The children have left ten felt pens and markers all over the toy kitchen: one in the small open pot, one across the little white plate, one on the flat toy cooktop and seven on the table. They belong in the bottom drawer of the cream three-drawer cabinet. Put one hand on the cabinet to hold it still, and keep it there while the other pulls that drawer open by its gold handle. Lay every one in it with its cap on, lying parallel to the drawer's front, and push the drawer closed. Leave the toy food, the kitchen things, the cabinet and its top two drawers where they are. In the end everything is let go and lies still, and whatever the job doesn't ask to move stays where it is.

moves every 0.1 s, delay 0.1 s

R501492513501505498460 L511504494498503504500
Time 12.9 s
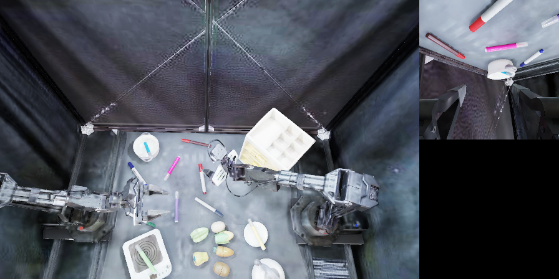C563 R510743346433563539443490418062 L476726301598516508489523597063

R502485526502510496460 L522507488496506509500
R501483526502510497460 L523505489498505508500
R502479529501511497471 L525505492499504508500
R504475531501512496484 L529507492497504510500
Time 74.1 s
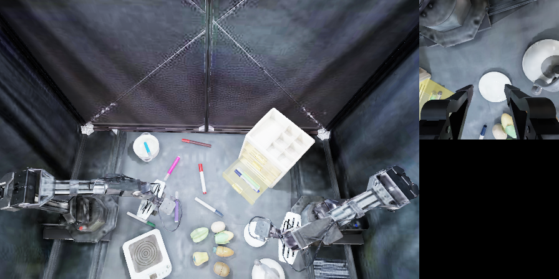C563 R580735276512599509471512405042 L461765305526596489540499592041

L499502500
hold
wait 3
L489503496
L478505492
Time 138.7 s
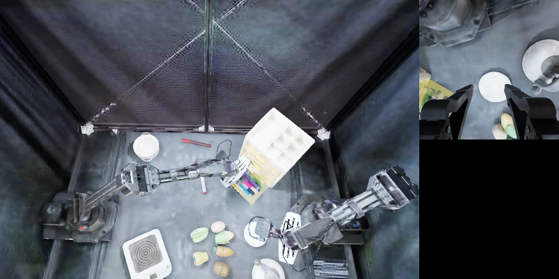C563 R580735276512599509471512405042 L554770341552584516438550439024

L468447482497498500500
L465462494495496501518
L464482507493494502518
L463498517491492504510
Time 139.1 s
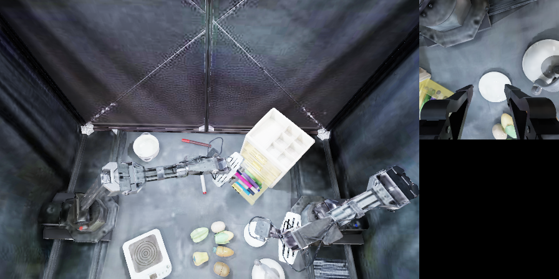C563 R580735276512599509471512405042 L543757338551585514441546434041

L472500519493494503500
L473499520494494502500
L471502518493493503500
L467503522492492504500
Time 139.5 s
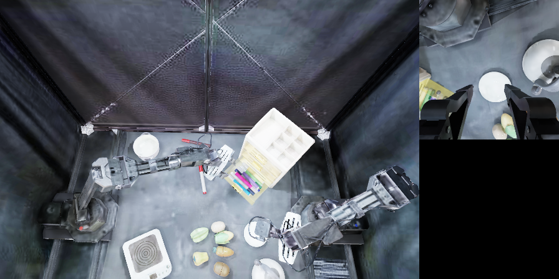C563 R580735276512599509471512405042 L535758346547588511445539426042

L475501518494494503500
L474502519494494503500
L472503517493493503500
L467504522492492504500
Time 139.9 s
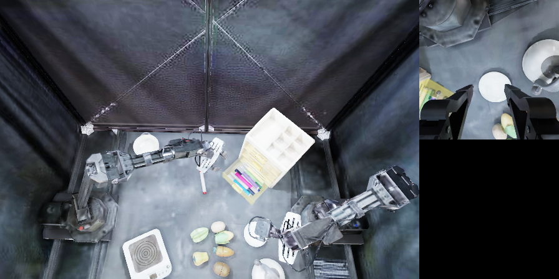C563 R580735276512599509471512405042 L524760354542590508451530418042

L474503518494493503500
L474503518494493504500
L472503517493493504500
L467504521492491505500
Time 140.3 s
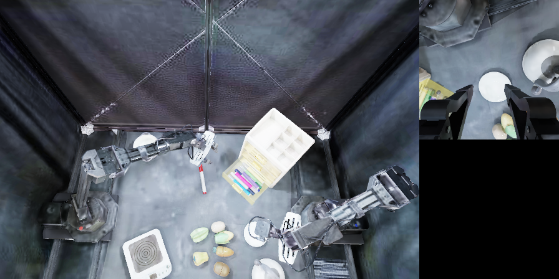C563 R580735276512599509471512405042 L516761361538592505456523413042

L474503518494493503500
L474503518495493504500
L472504517494493504500
L470505519493492505500
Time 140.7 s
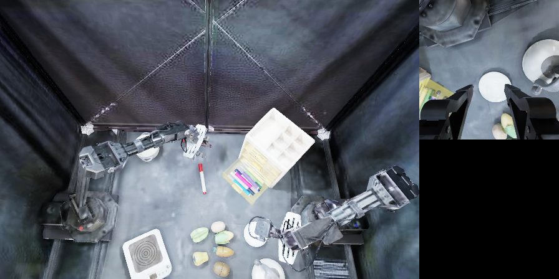C563 R580735276512599509471512405042 L506763369533594502464514408042

L477504514495493503500
L481503511495494503500
L484505507495495503500
L485504508495495503500
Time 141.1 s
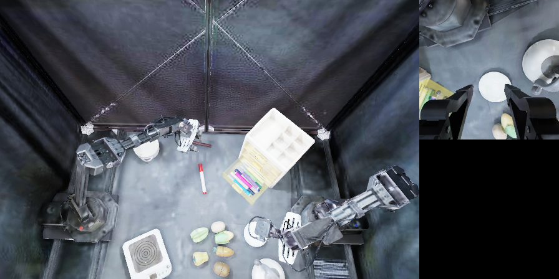C563 R580735276512599509471512405042 L499764375530595500470509405042

L486504510496495502500
L490505507497496502500
L493506504497497502500
L494506503497498502500
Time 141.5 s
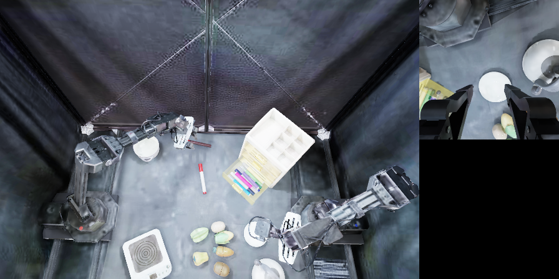C563 R580735276512599509471512405042 L495764378528596498475505403042

L493506504497498502500
L493506505498497502500
L493506504498497502500
L495506503498498502500
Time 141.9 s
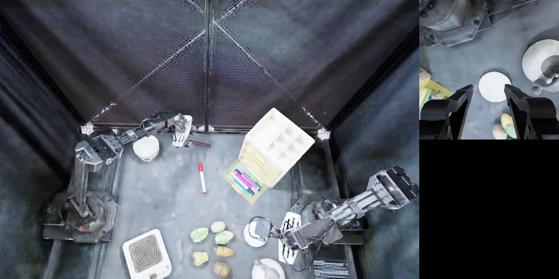C563 R580735276512599509471512405042 L492764380527596497477504403042

L496506501
L498505500
L500505499
L500505499
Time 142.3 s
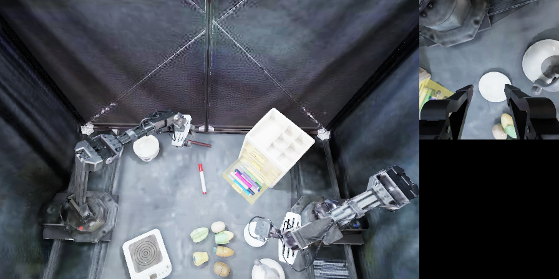C563 R580735276512599509471512405042 L492764381526596497477503403042

L500504499
L500504499
L500503499
L500502499
hold
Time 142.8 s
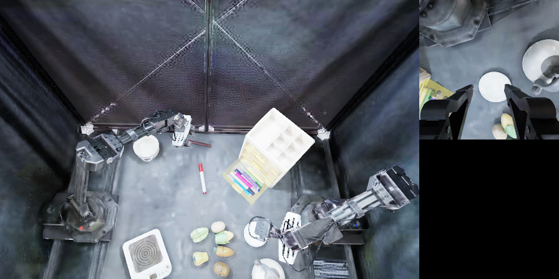C563 R580735276512599509471512405042 L492765380526597496478502403042

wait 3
L502506506
L506511512
L508521517499500500500
L510526519
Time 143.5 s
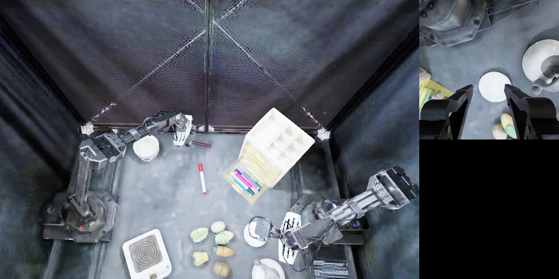C563 R580735276512599509471512405042 L493769383525597496478501402042

L509525513
L508523507
L507517502
L505512501
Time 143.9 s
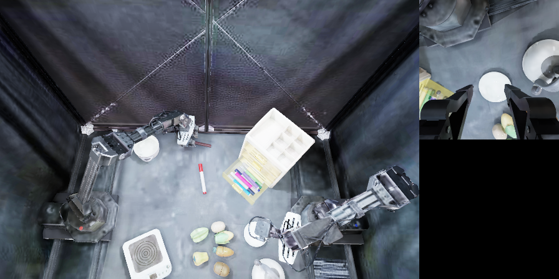C563 R580735276512599509471512405042 L495778387525597495479500402042

L504510499
L505510499
L504507498
L503503498
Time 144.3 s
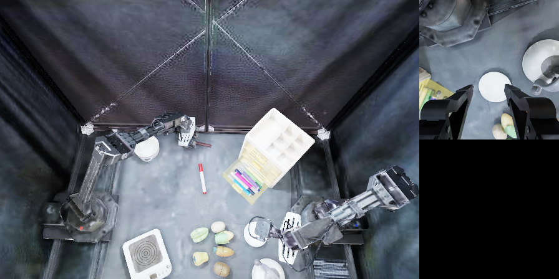C563 R580735276512599509471512405042 L496781388525597495479501402042

L502504497
L501504497
L502503498
L501504497
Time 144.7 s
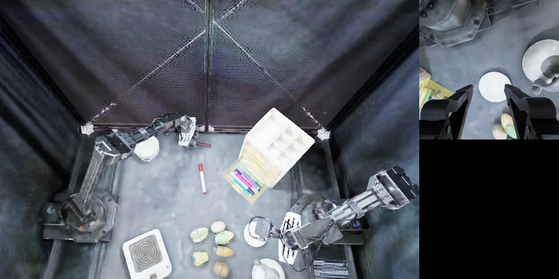C563 R580735276512599509471512405042 L496781388526596495479501402042

L501503497500501500460
L500503498499500500460
L499503498500500501472
L498503498500500501490
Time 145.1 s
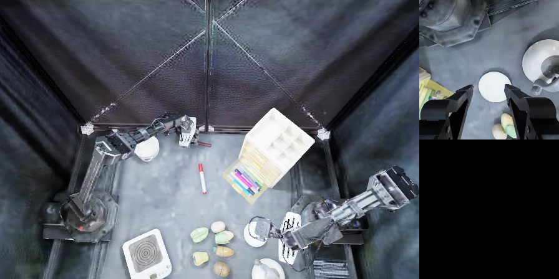C563 R580735276512599509471512405042 L497781387527596495479501402011

L498503498500500501490
L498503499499500501490
L495493499
L493483499
L494468497497500501490
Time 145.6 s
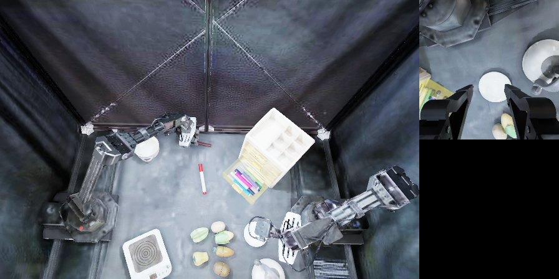C563 R580735276512599509471512405042 L497781387526596495478501402011

L497452496495500501490
L505441495494499500490
L510437494494499500490
L509454496497499499490
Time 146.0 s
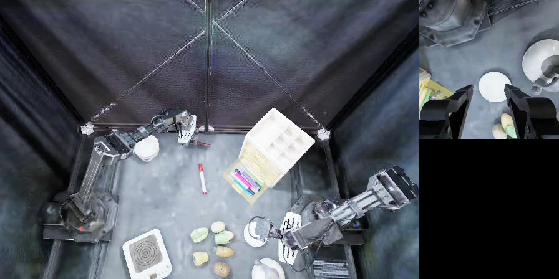C563 R580735276512599509471512405042 L496770384521597485478490403011

L506469498
L504480499
L503482501
L503482501501499497490
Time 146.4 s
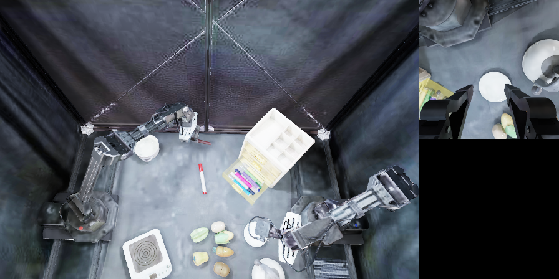C563 R580735276512599509471512405042 L497766383521596484478489403011

L503482501501499497490
L502485501
L501490501
L500495501
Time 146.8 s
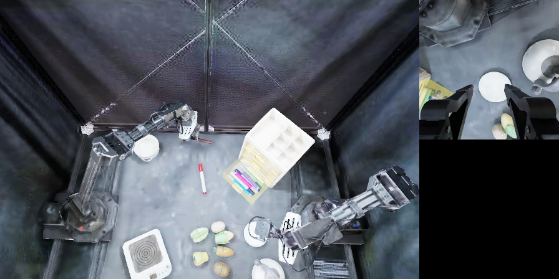C563 R580735276512599509471512405042 L498763383523596485478490403011

hold
hold
hold
L511498490503503498490
L522496479506507495490
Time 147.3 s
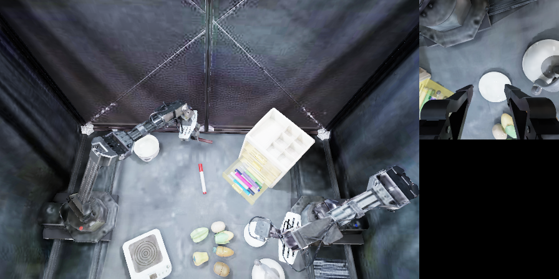C563 R580735276512599509471512405042 L498762383524596485478490403011

L521499477506507496490
L522502472506509496490
L522503471507509496490
L524502471508510495490
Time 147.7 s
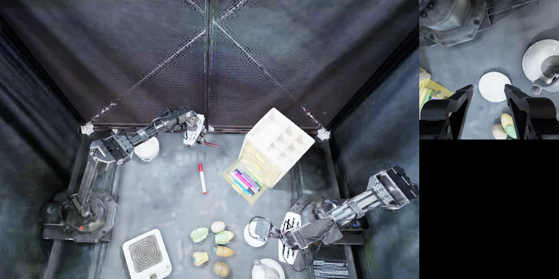C563 R580735276512599509471512405042 L508759375530595492470501405011

L527502468508511495490
L527502467508511495490
L526502468509510495490
L526503468509510496490
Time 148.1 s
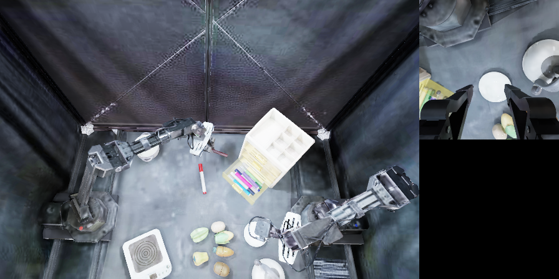C563 R580735276512599509471512405042 L518757365537593498459514410011

L527502468510510496490
L526503468510511496490
L526502469510510496490
L526503469510510497490
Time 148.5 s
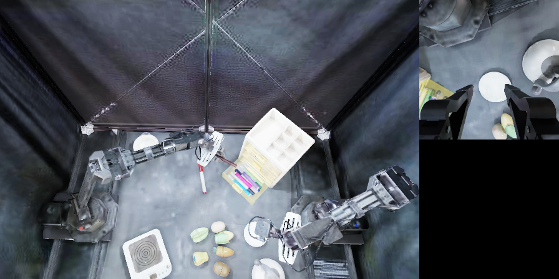C563 R580735276512599509471512405042 L527756355542591504452526416011

L526502470511510497490
L527503470511510497490
L529503471511510496490
L530504471511509496490
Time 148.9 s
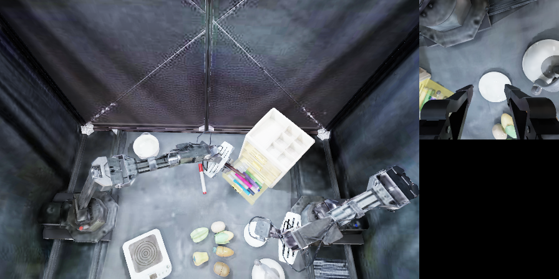C563 R580735276512599509471512405042 L537753344548587510445538426011

L532515477511508498490
L535524481510508498490
L529526487508507499490
L523533500505504500490
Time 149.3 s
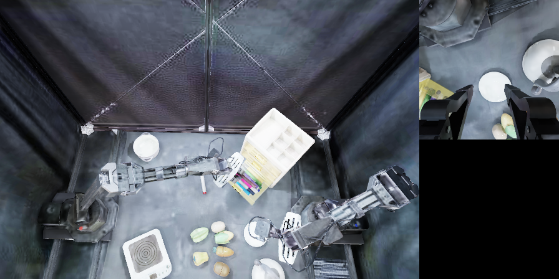C563 R580735276512599509471512405042 L548754336553583515441549436011

L519540510503502501490
L515541515
L511537517
L506528516
